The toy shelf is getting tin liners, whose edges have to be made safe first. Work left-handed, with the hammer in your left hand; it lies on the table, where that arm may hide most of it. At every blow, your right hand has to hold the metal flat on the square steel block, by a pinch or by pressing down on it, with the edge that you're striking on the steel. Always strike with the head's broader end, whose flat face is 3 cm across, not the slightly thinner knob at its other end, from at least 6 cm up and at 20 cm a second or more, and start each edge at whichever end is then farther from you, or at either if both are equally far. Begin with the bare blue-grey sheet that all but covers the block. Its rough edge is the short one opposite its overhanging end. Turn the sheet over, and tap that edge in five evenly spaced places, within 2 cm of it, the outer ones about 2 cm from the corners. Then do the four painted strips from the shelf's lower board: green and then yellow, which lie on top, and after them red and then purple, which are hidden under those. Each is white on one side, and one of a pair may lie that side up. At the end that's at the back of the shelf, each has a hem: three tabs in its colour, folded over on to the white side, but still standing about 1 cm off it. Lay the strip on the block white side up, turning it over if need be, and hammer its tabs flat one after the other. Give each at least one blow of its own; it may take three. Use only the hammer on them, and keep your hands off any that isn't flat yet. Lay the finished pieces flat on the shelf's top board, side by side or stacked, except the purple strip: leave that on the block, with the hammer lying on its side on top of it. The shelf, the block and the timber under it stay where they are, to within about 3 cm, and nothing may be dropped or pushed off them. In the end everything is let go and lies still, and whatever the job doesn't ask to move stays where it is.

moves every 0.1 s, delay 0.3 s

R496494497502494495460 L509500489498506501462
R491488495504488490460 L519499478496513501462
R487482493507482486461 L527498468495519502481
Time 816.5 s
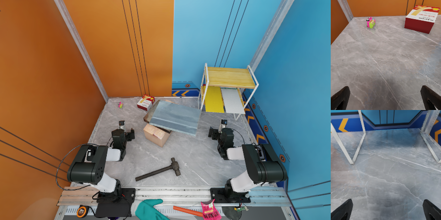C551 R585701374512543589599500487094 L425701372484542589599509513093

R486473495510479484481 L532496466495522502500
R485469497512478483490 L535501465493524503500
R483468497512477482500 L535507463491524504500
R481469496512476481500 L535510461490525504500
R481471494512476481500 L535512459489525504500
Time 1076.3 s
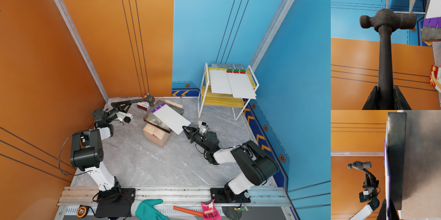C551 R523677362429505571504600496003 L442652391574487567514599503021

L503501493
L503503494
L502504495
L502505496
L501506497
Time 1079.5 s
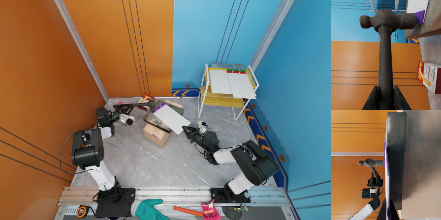C551 R523678362429505571503600496003 L442661393573497568507600498021

L511484489505508501490
L509487492505506501490
L507489495504504501490
L505490497504503501490
L502493499
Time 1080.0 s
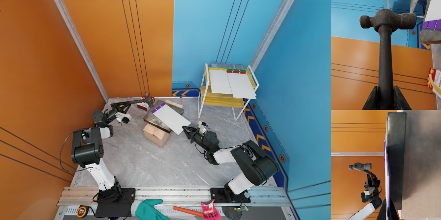C551 R523677362429505571503600496003 L441654391576486564518598501021

L501494501
L500496502
L500498503
L500500503
L499501503
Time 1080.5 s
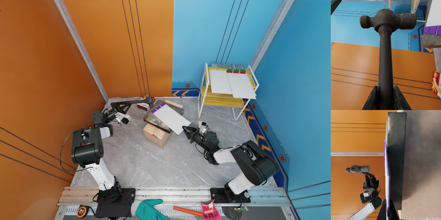C551 R523677362429505571503600496003 L442651389578484560516599504021

L498501502
L498501502
L498502502
L498502502
L498502502
L498501502
L498501502
L498501502
L498500501
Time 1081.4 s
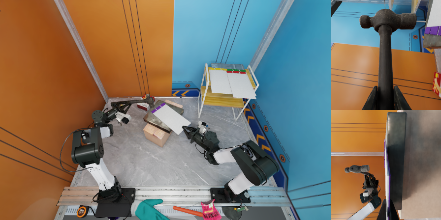C551 R523677362429505571503600496003 L443651389579484560516599505021

hold
hold
hold
hold
hold
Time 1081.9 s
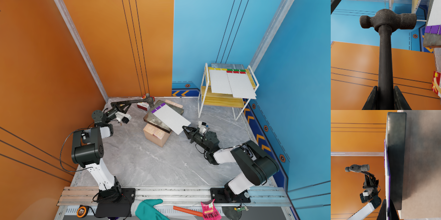C551 R523677362429505571503600496003 L442651390578484561517598504021

L515483499502500494490
L529466499504501487490
L527483499504500496490
L518502496505500509490
L504522494505499521490
L497536494503498527490
L499544491502500530490
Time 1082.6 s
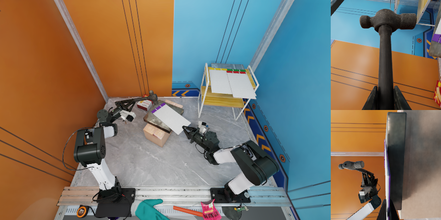C551 R523677362429505571503600496003 L450649391577480561523597503021

L503550488501503532490
L506551486496505529490
L507550484493507525490
L506540485495508515490
L502535486496508506490
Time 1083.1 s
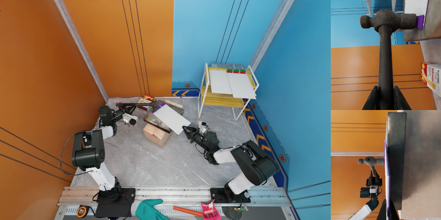C551 R523678362429505571503600496003 L448661393575502567494600503021

L500527487494507495490
L499517487494508488490
L493505487494508482490
L489490486496510479490
L487475484500511478490
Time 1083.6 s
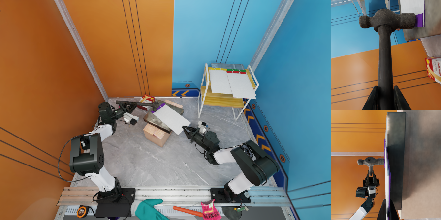C551 R523678362429505571503600496003 L450658392575506566484598509021

L490458481505512478490
L502460477509515486490
L511469475509516493490
L515482477508515500490
L513492482505512502490
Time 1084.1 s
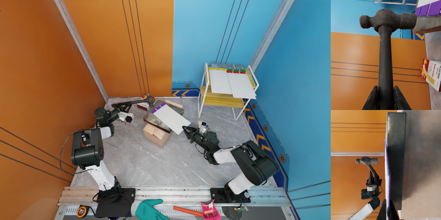C551 R523678362429505571504600496003 L440657395570492571512599499021

L511497486504510503490
L509498489503508502490
L507499491503507502490
L505501494502504502490
L503502498
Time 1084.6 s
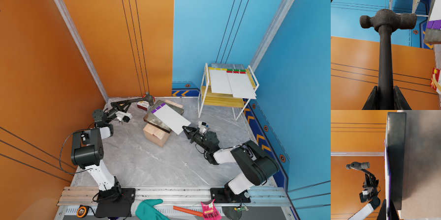C551 R523678362429505571504600496003 L442651391575485564517598503021

L500503501
L498503503
L497503503
L498503503
L498503503
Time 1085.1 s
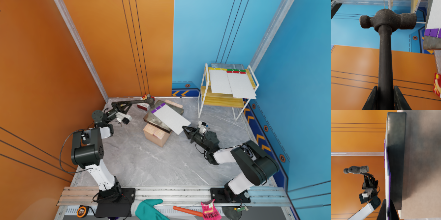C551 R523678362429505571504600496003 L444650388579484559515599506021

L498503503
L498503503
L498502503
L498502502
L498501502
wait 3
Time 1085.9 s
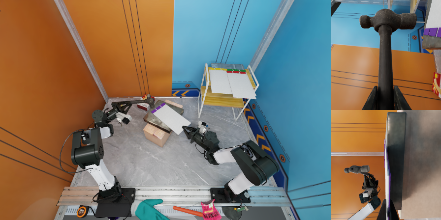C551 R523678362429505571504600496003 L444651389579485560515599505021

hold
hold
hold
R500500500500500500519 L509502496495496495490
R500500500500500500519 L517503493491492490490
R500497501501500501533 L523502491488488485490
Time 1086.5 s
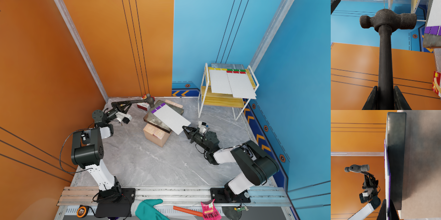C551 R523678362429505571504600496003 L443651389578485561516599505021

R499483503505500505520 L527489488490487484490
R498474504508500507526 L525476486494486484490
R497472504508500507516 L522470486496485484490
R504473497508500507508 L520468486497485484490
R512476489507500506500 L520466486498485483490
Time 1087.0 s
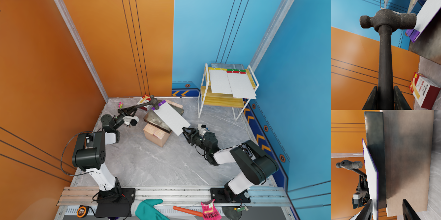C551 R524685361430515570510599488043 L451661388567491574529595486021

R522476481507500505500 L521463485500486483490
R527475477508499505500 L523458484503487482490
R531473484508499505500 L524451484505487480490
R531473491507498504500 L525444484508488479490
R532473498506497504500 L525437485510488477490
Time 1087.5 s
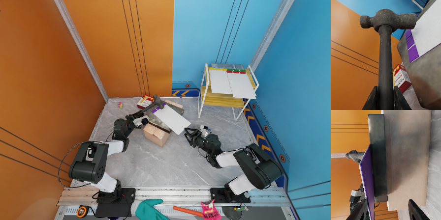C551 R528684357430514571508599489055 L459669384544505590547584472021

R530475500506496503500 L527438486510488475490
R528477500505495502500 L528439489509488474490
R526477499505494501500 L531439491508489473490
R514477498507493501500 L533439494507489472490
R503476498508493501500 L534440494507489471490
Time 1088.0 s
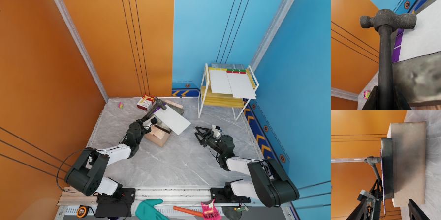C551 R544679357433510574504599490055 L467673378520518596563573473021

R495478498509494500500 L535442495506489469490
R495479499509495500500 L534445497505487468490
R496478501510497500500 L533448499504485467490
R497477502510498500500 L531454500503483467490
R498479502510499500500 L529460499501482468490
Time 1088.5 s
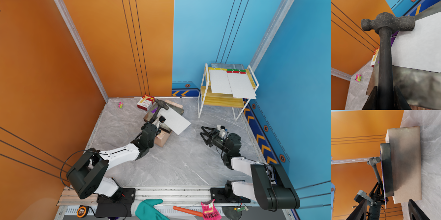C551 R550679357431512571503599486055 L477672372503527596576561480021

R499483501508499500500 L529465498499482469490
R500488500506500500500 L528469497498481470490
R500493500503500500500 L526473495496480472490
R500497501 L522477494495479474490
L518480492494478477490
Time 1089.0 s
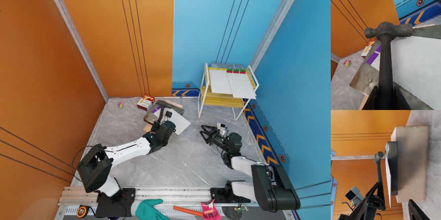C551 R550674357429507570503600493055 L490669369492538592592539492021

L515488491493477479490
R501503500 L513494490493479481490
R501503500 L506496491495484487490
R500503500 L498501492498490493490
R500502500 L493502495500494499490
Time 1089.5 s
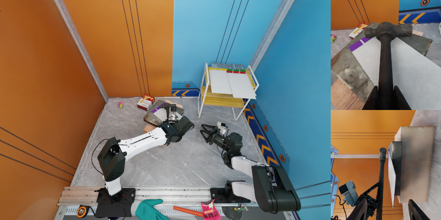C551 R550672357429505570503600496055 L502668366484554583599512511021

R500503500 L492507496500497503490
R500502500 L492508496499499505490
R500502500 L491512496499499506490
R500502500 L491514496498500506490
R500502500 L491516496498500506490
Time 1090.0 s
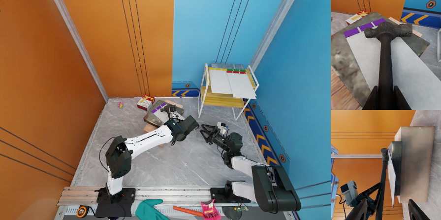C551 R550672357429505570503600496055 L505669365483558580598498522021

R500502500 L492516495496501506490
R500502500 L492517495495501506490
R500502500 L492519495494501505490
L492519495494501505490
L492518495493501505490
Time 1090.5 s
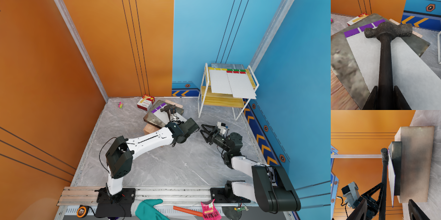C551 R550672357429505570503600496055 L505671365482554582597498523021

L492518495493502505490
L492518495492502505490
L492517495492502505490
L492517495492502505490
L492517495492502505490
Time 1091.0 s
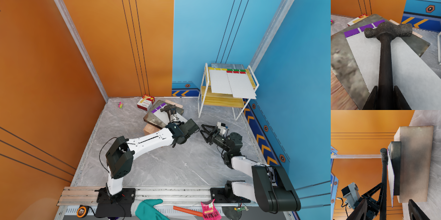C551 R550673357429506570503600495055 L506671365481553583597498523021

L492516495492502505490
L492515495492501504490
L493514496492501504490
L493513496493500503490
L493510496495500503490
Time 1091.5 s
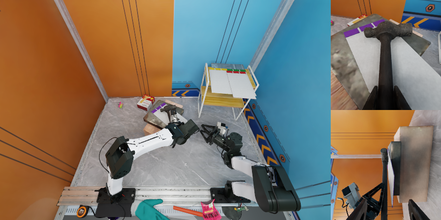C551 R550673357429506570503600495055 L505672365481553583597499522021

L494508497497499503490
L494507497497500504490
L494506497498500505490
L494506497498500505490
L494505497498500505490
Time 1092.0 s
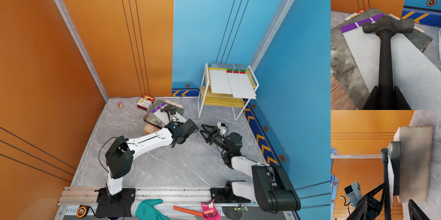C551 R550673357429506570503600495055 L505674365483556581598498522021

L494505497498500505490
L494505497498500505490
L495505497498500505490
L495504497498500505490
L495504498498500504490
L496504498499500504490
L496504498499500504490
L496504498499500504490
L496504498499500504490
L496504498499500504490
L496504498499500504490
L496503498499500504490
L496504498499500504490
L496504498499500504490
L496503498499500504540
L496504498499500504540
L499501499500500502530
L513494503503502496500
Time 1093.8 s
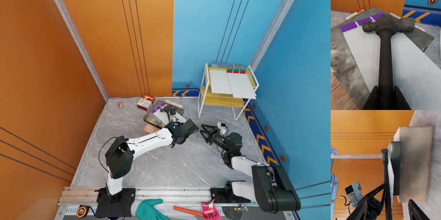C551 R550673357429506570503600495055 L505674364482557580598500522025

L516492505504502494500
L516492505504502494500
L515492505504502494500
L514482504504502495500
L514472505504502495500
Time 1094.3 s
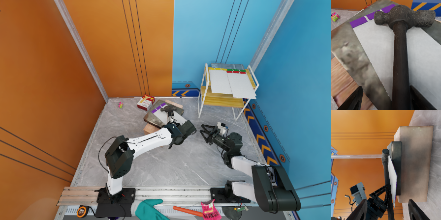C551 R550673357429506570503600495055 L500677363476559577597508524059

L510460504504501495500
L504454501503501496500
L488456495501504498500
L473458489501506499500
L465463485501508498500
L462465486502508495500
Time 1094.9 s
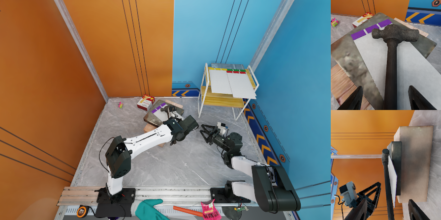C551 R550673357429506570503600495055 L502667364479558579597505523059

L466470489503509494500
L472477491503510494500
L486483495503508494500
L490482497503507494500
L492483498504507494500
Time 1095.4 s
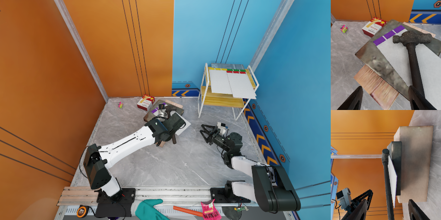C551 R550673357429506570503600495055 L487658358483559579599508515059

L488484496503507494500
L491483497504505493500
L495481499505505492500
L497484500505504493500
L496487500504504493500
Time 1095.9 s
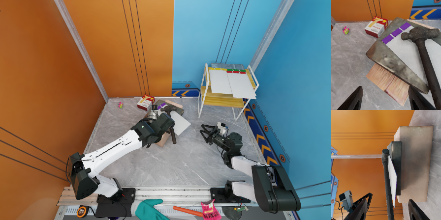C551 R550673357429506570503600495055 L479655356488560579599510508059

L497485500504504493500
L498484500505504492500
L498484499505503492500
L498485499505503493500
L500486501505503493500
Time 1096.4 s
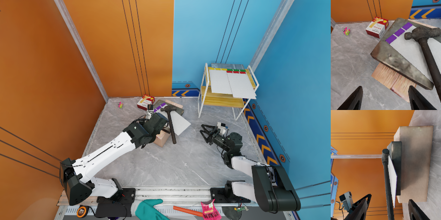C551 R550673357429506570503600495055 L475654355491561579599510504059

L502487502505502493500
L504488503505502493500
L505488503505501492500
L505488503505501492500
L505487503505501492500
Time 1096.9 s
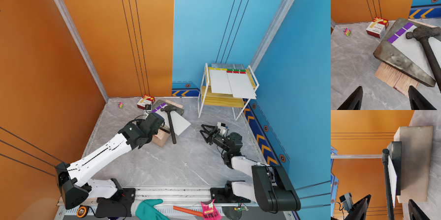C551 R550673357429506570503600495055 L473653354493561579600509502059

L504488503505501493500
L504490503504500495500
L503495502503500497500
L502498502
hold
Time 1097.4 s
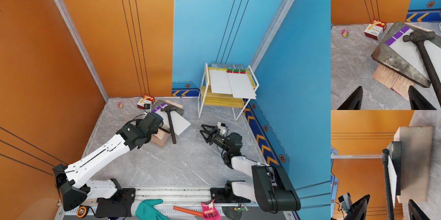C551 R550673357429506570503600495055 L473651354496559581600505501059

hold
hold
hold
hold
hold
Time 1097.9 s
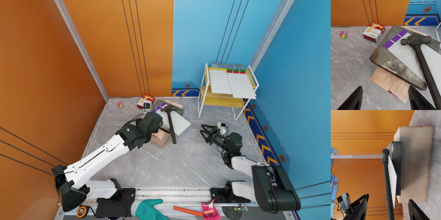C551 R550673357429506570503600495055 L474650355498557582600502501059

hold
hold
hold
hold
hold
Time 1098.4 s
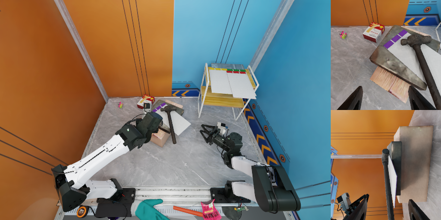C551 R550673357429506570503600495055 L474650355498557582600502501059

hold
hold
hold
hold
hold
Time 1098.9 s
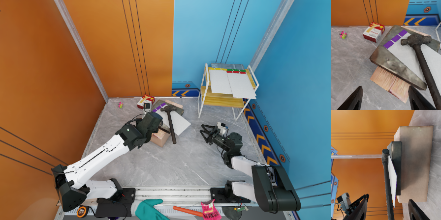C551 R550673357429506570503600495055 L474650355498557582600502501059

done
